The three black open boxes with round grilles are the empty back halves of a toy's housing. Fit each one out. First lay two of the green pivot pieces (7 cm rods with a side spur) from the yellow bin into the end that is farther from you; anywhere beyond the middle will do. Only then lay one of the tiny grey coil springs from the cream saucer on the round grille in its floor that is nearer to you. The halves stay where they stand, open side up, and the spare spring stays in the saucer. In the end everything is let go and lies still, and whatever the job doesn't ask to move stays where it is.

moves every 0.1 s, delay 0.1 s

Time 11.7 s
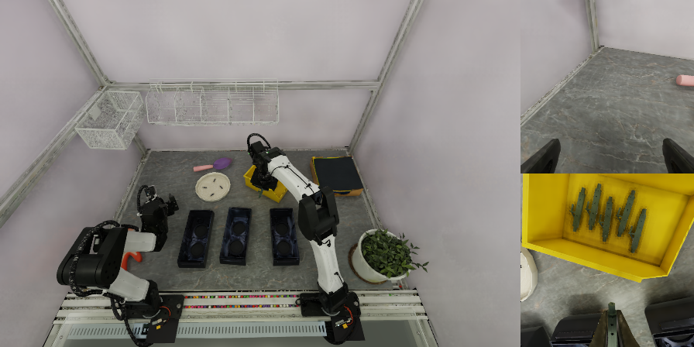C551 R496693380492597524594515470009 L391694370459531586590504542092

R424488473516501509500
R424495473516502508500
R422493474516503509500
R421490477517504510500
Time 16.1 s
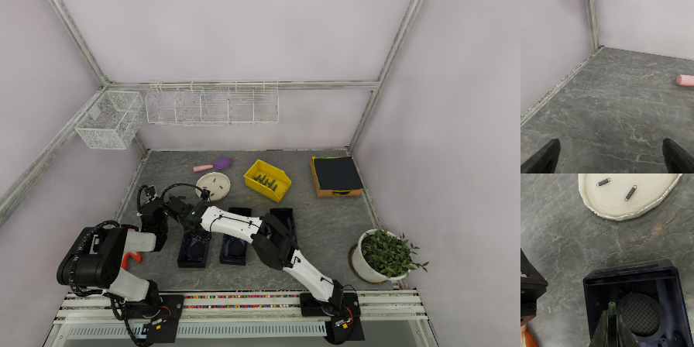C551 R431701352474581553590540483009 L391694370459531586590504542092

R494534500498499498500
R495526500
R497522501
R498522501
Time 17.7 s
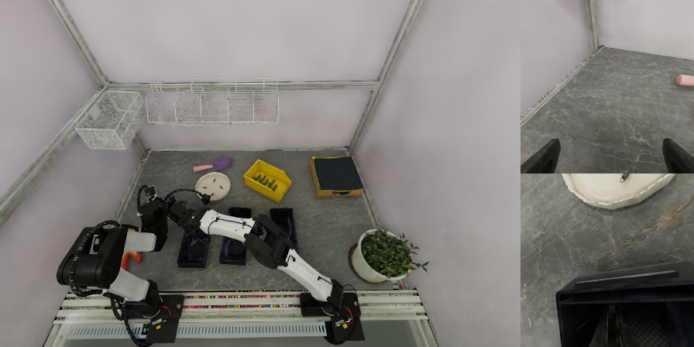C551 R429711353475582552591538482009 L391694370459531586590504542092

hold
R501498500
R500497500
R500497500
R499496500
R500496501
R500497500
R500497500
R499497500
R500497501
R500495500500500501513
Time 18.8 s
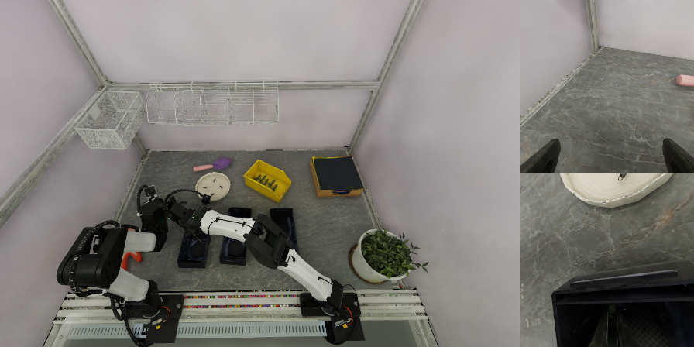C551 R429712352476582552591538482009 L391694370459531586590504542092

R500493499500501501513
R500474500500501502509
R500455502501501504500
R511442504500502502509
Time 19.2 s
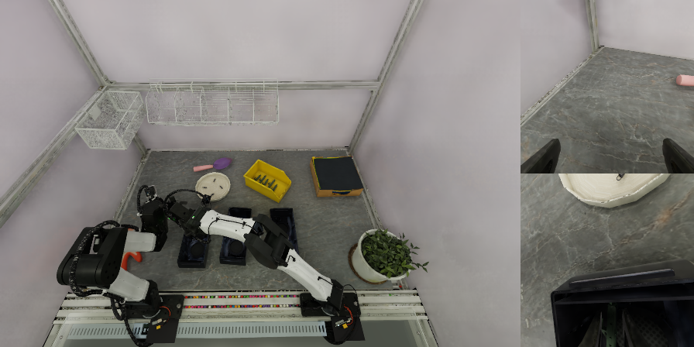C551 R430711352476583551591538481021 L391694370459531586590504542092

R522436505500503500509
R546444510497504495505
R567456517495505489500
R580470528493506487500
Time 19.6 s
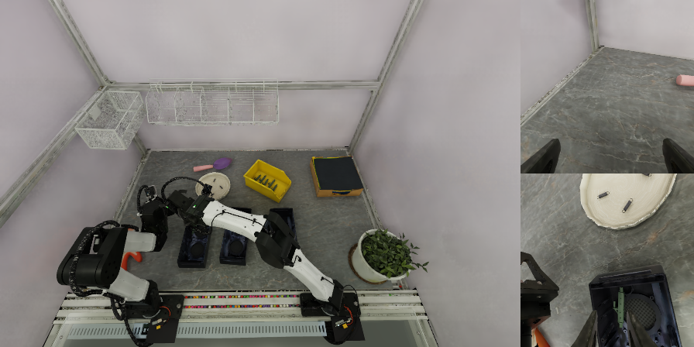C551 R435693355476582552589540479029 L391694370459531586590504542092

R585481534492505486500
R583492536491503487500
R579498536490502488500
R574499538491501491500
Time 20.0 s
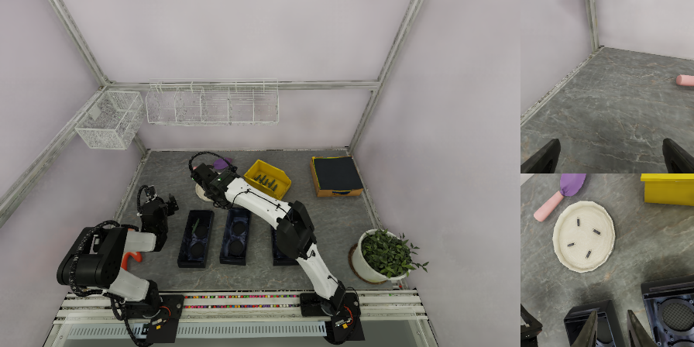C551 R461684369488586549589531467029 L391694370459531586590504542092

R570497540493500493500
R569507541492500494500
R567517541491500494500
R565529538492501496500
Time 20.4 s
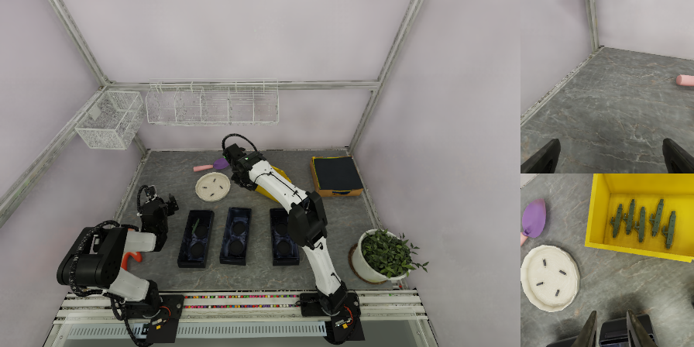C551 R486685385497590544588523458029 L391694370459531586590504542092

R562541537492502497500
R551556530493502498500
R542563525494503499500
R525561517496501500500
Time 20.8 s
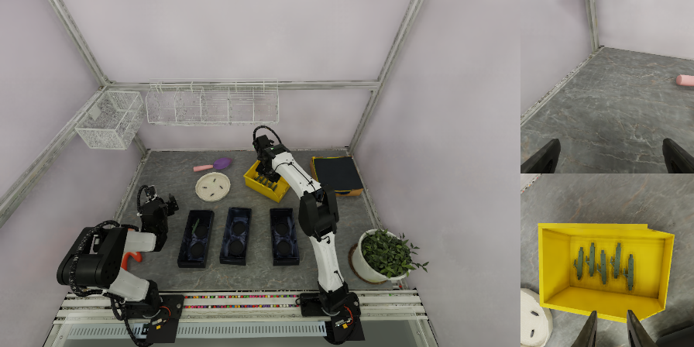C551 R509692397502592539584519450029 L391694370459531586590504542092

R511554513498500501500
R499537508
R495524507
R495518505
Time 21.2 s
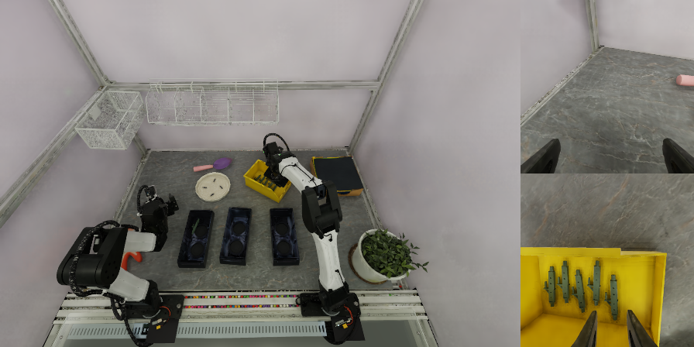C551 R515704400503593538582519447029 L391694370459531586590504542092

R497518502498497499500
R498519500497498499500
R498519499496498498500
R499518498496498498500
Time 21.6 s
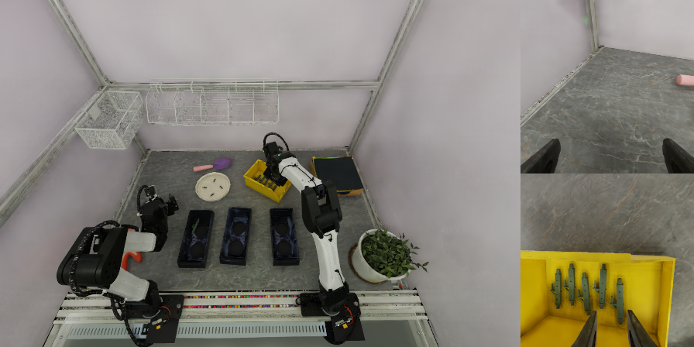C551 R514704402502592539583521448029 L391694370459531586590504542092

R500513498497499499500
R500504499
hold
R500498499
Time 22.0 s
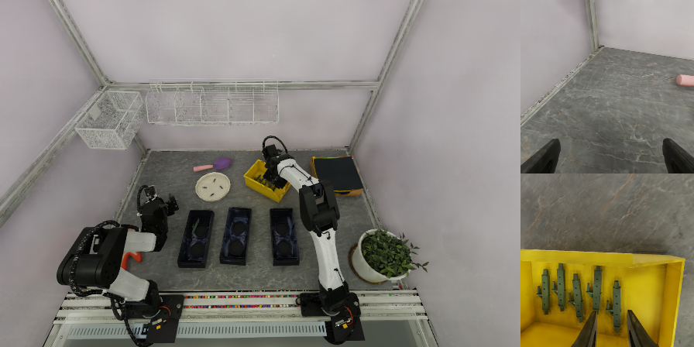C551 R514709401502593536584518448029 L391694370459531586590504542092

R500498500
R500498500
R500498500
R500498500
R500498500
R500498500
R500497500
R500497500
R500497500
R500497500
R500497500
R500497500
R500497500
R500497501
R500497501
R500497501
R501502503501499501500
R502506505
R502510504
R500511503
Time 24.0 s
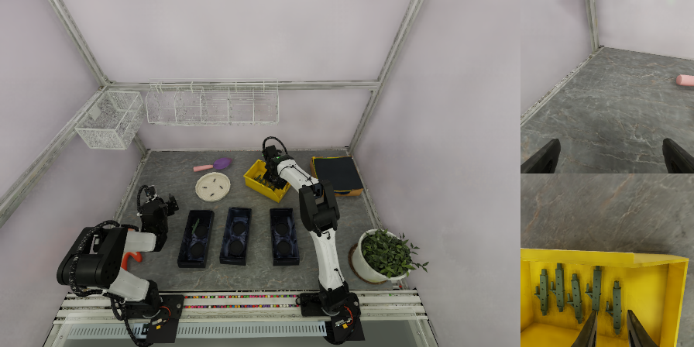C551 R514710401502593536584519448029 L391694370459531586590504542092

R501513502
R501513502
R501511502
R501509502
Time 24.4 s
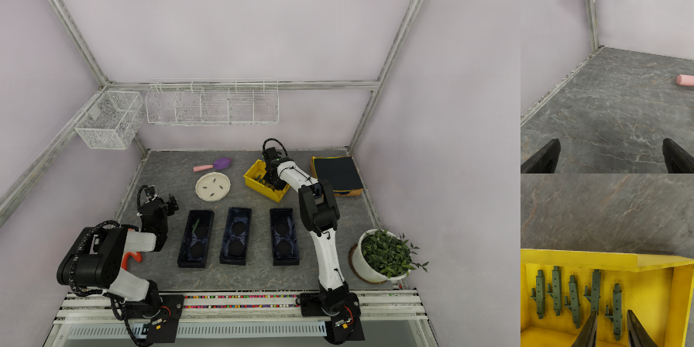C551 R513712401501593537584520449029 L391694370459531586590504542092

R501507502
R501508501
R502508500
R502508500
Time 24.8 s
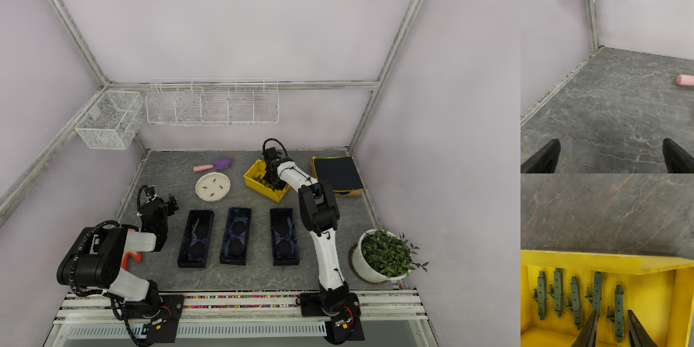C551 R513712402501593538584520449029 L391694370459531586590504542092

R502514500
R501520499
R501521498
R500521497
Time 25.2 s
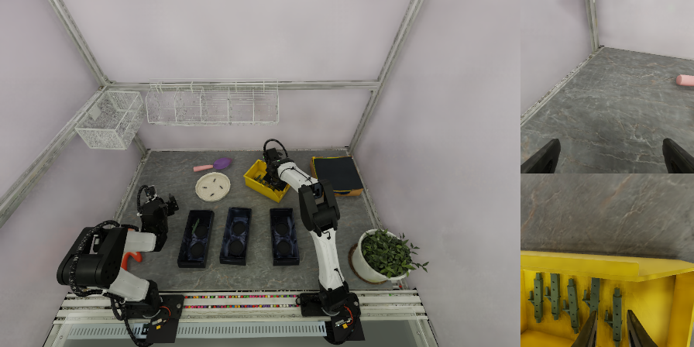C551 R514713402501592538584520449029 L391694370459531586590504542092

R500519498
R500517497
R500515497499499500487
R500513497499499500487
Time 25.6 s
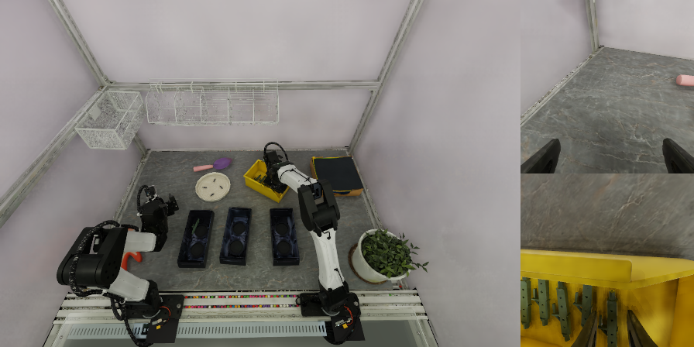C551 R514717401501593538584520450026 L391694370459531586590504542092

R499511498499499500492
R500511496
R501511495498500499491
R501512494497500499491
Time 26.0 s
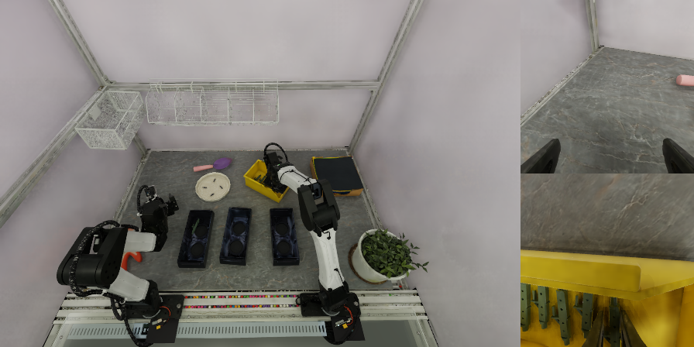C551 R514717401500592540584522450014 L391694370459531586590504542092

R501512493497500499500
R502512492497500499500
R501504496496500499500
R500495501496500499500
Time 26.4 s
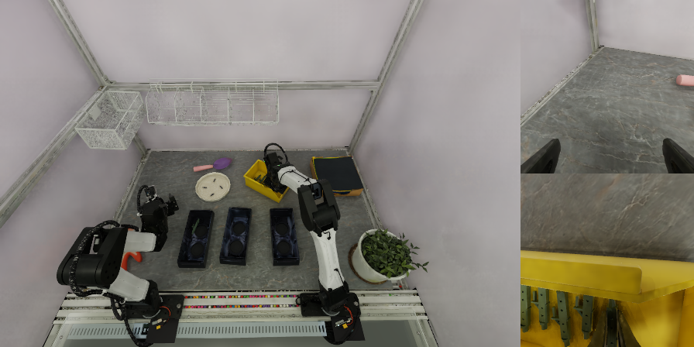C551 R514718402500592540584522451010 L391694370459531586590504542092

R500495501496500499500
R500498501497500499500
R501505497496500499500
R501508495496500499500
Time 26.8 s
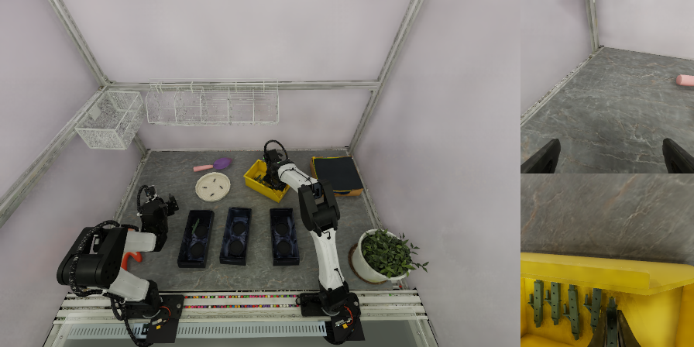C551 R513714403499592540584522451010 L391694370459531586590504542092

R501507497497500499500
R501507498
R500507499
R500505499
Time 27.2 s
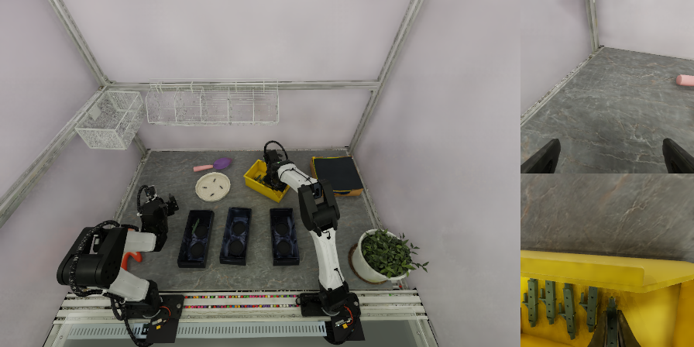C551 R514716402500592538584521450010 L391694370459531586590504542092

hold
R500498501
R499497502
R499497502
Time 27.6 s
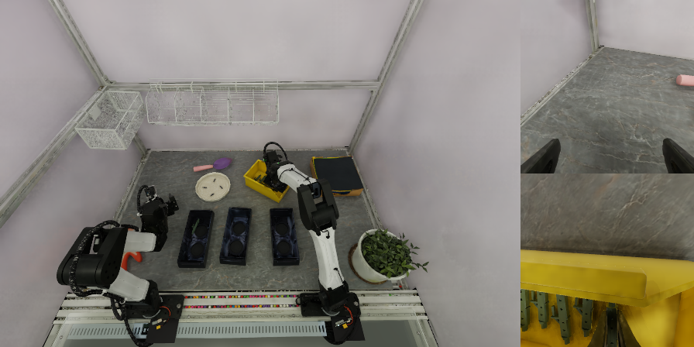C551 R514717401500593537584519450010 L391694370459531586590504542092

R500498501
hold
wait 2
R500491501
R499483502502500501500
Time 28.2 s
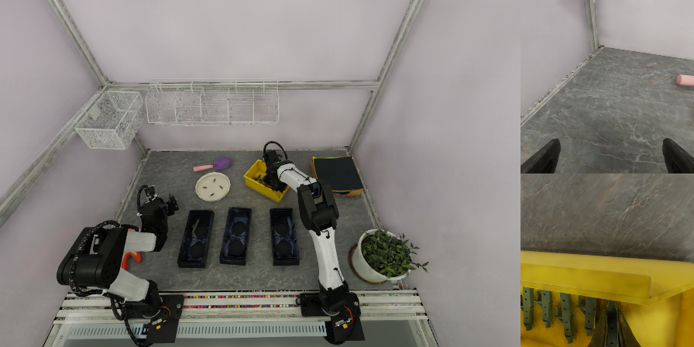C551 R514716402500593537584520450010 L391694370459531586590504542092

R500476505501499501500
R502473507500499501500
R499457508497494504500
R495448506495489507500
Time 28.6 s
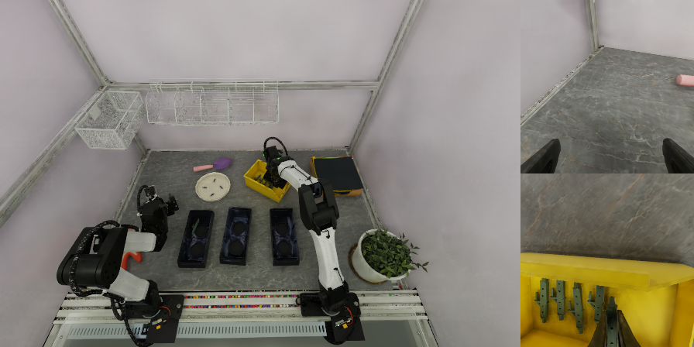C551 R513710404499592538584522451010 L391694370459531586590504542092

R482451492493485508500
R470460477491482507500
R456470457492482503500
R442473446495483501500
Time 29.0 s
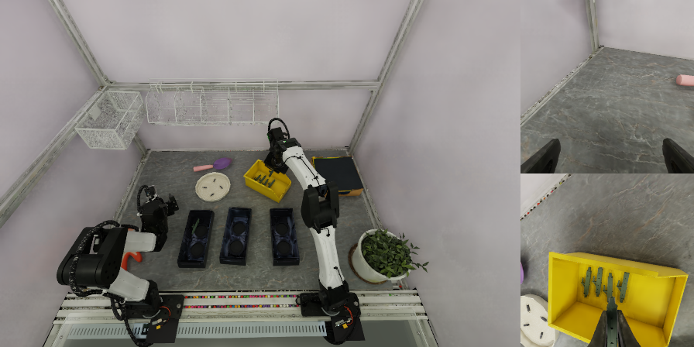C551 R510690407487591539587529459010 L391694370459531586590504542092

R430479438499484499500
R426472437505486500500
R430468442510490500500
R433470450514494500500
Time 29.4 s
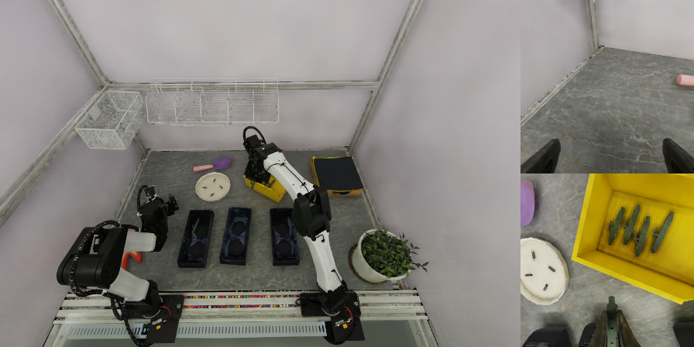C551 R487688387482594531594525476010 L391694370459531586590504542092

R433482457515496499500
R432494459514497498500
R432499460515497498500
R431504462516497498500
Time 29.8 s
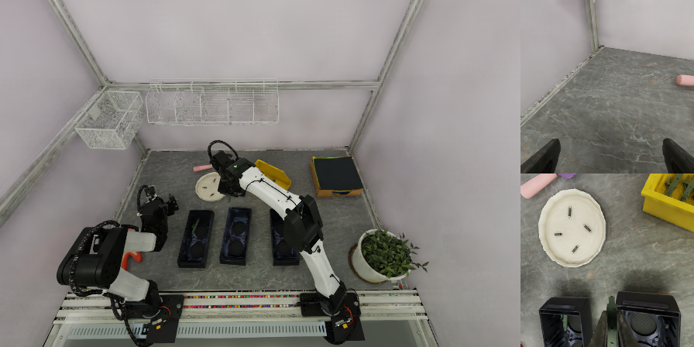C551 R464685369480590538596525490010 L391694370459531586590504542092

R430516467517497497500
R430524471518497497500
R439532478518497498500
R447535485518496498500
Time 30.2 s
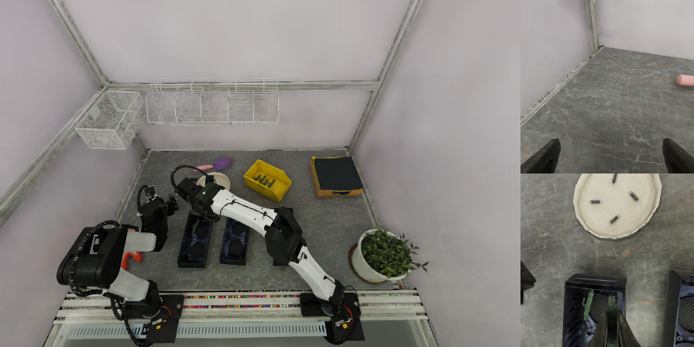C551 R441692354480586547598521503010 L391694370459531586590504542092

R466536495514498499500
R481521504511501501500
R492507508508502502500
R496497508507502502500
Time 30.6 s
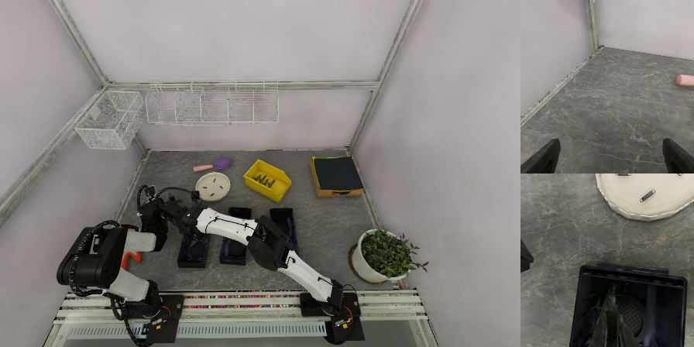C551 R431704350480582553598517510010 L391694370459531586590504542092

R498497507506502501500
R500498505505502500500
R500499504504501500500
R500500503503501500500
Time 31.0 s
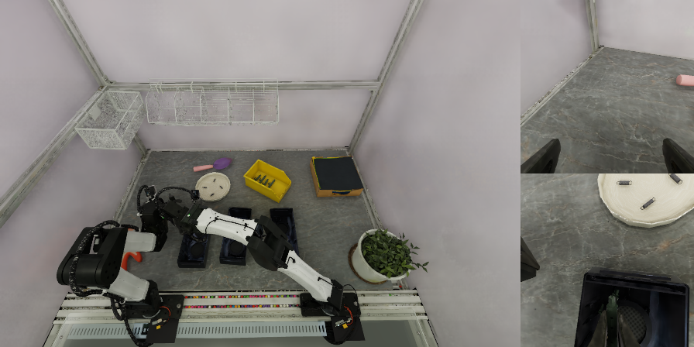C551 R430704351480580556598519509010 L391694370459531586590504542092

hold
hold
hold
hold
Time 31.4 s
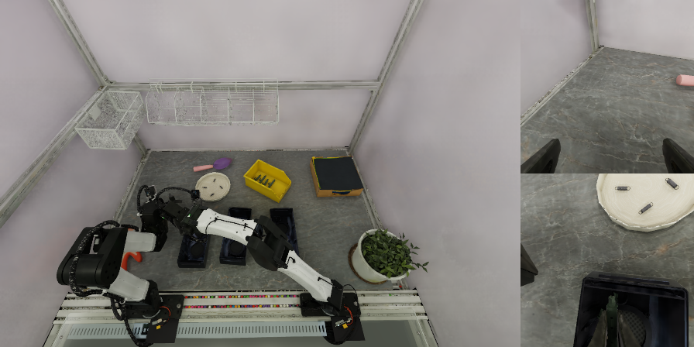C551 R431704352480579558598519508010 L391694370459531586590504542092

R500500498
R500500498
R500500498
R499498498
R499498498
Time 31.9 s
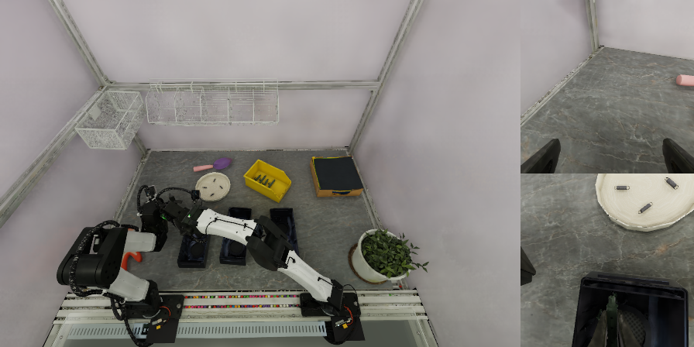C551 R431704352480579558598518508010 L391694370459531586590504542092

R499498499
R499498499
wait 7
R502504500496506503500
R505510501492512506500
R507514501490517510500
R509518502488520512500
R508522501490516509500
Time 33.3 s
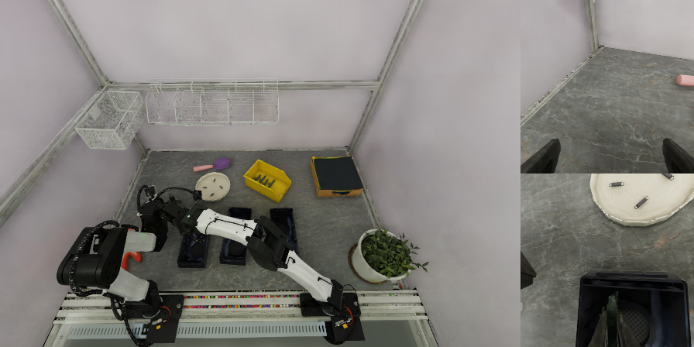C551 R431704351480580557597524499010 L391694370459531586590504542092

R506523500493512506500
R504517502496508504500
R502513503497505503500
R502510503498503502500
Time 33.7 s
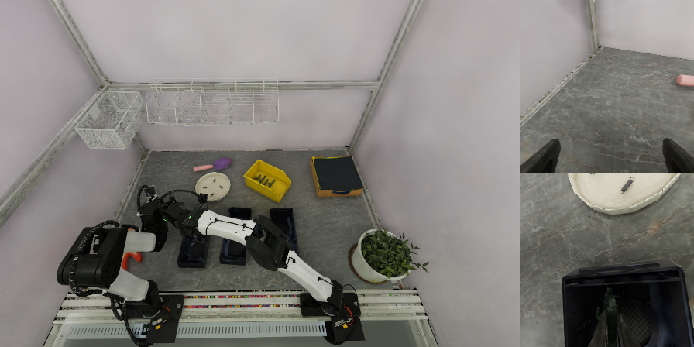C551 R432708351482582554595529489010 L391694370459531586590504542092

R502510503498502501500
R503510503498502501500
R503509503498502501500
R503508502498502501500
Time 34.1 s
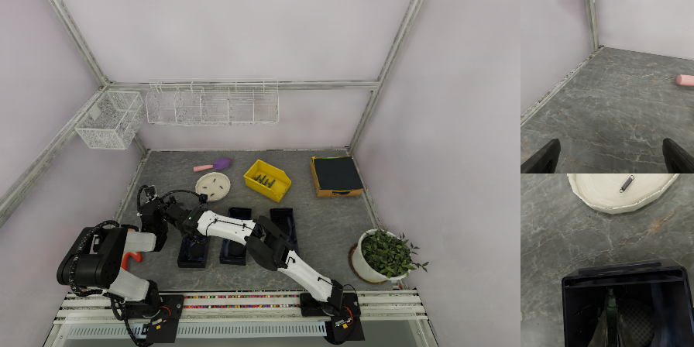C551 R431708351481582554595530488010 L391694370459531586590504542092

R502505503
R501502502
hold
hold
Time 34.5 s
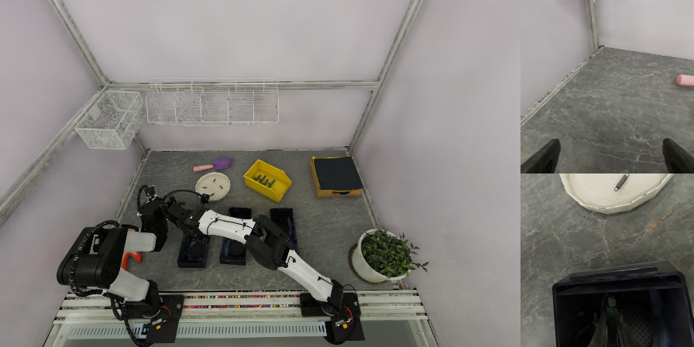C551 R432710352481582554594531485010 L391694370459531586590504542092

hold
hold
hold
R500497500500500500512
R499493500500500500512
